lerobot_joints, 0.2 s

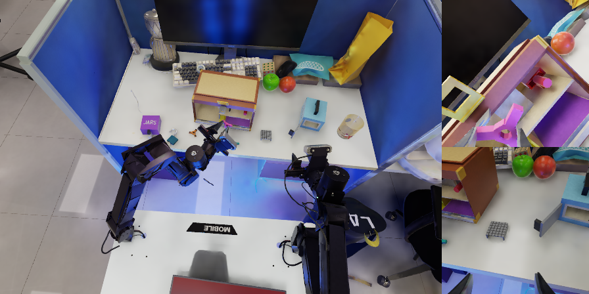R joints -8 28 25 -19 -19 -3, 260 -285 190, 91 19 -38, 18 -98 -6, 43. L joints -47 124 45 85 -17 52, 396 -19 139, 88 -47 11, -25 -64 -73, 32. Camera -118 -21 908, 48 1 -88, 6 -100 2
{"right_j1.pos": -7.7, "right_j2.pos": 27.8, "right_j3.pos": 24.8, "right_j4.pos": -18.8, "right_j5.pos": -19.2, "right_j6.pos": -3.2, "right_grip.pos": 49, "left_j1.pos": -46.6, "left_j2.pos": 123.6, "left_j3.pos": 45.4, "left_j4.pos": 85.0, "left_j5.pos": -17.1, "left_j6.pos": 51.7, "left_grip.pos": 36}

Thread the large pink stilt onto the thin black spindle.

{"right_j1.pos": -7.2, "right_j2.pos": 26.2, "right_j3.pos": 23.4, "right_j4.pos": -15.2, "right_j5.pos": -15.3, "right_j6.pos": -3.3, "right_grip.pos": 50, "left_j1.pos": -49.1, "left_j2.pos": 129.3, "left_j3.pos": 53.7, "left_j4.pos": 80.0, "left_j5.pos": -31.6, "left_j6.pos": 30.6, "left_grip.pos": 24}
